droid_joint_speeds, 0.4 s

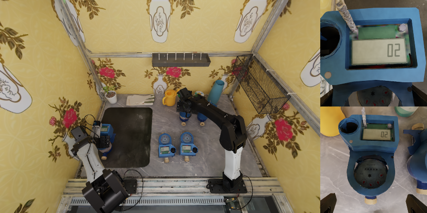R joints 30 115 102 -52 19 36, 448 -116 155, 51 -10 -86, -18 -98 1, 87. L joints 41 59 42 -42 21 36, 231 429 143, 59 6 -80, 0 -100 -7, 86. Camera -138 65 883, 65 1 -76, 0 -100 -1

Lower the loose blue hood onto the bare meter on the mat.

[0.00, 0.00, 0.00, 0.00, 0.00, 0.00, 0.00, 0.01, 0.03, -0.10, 0.10, 0.00, 0.01, 0.19]
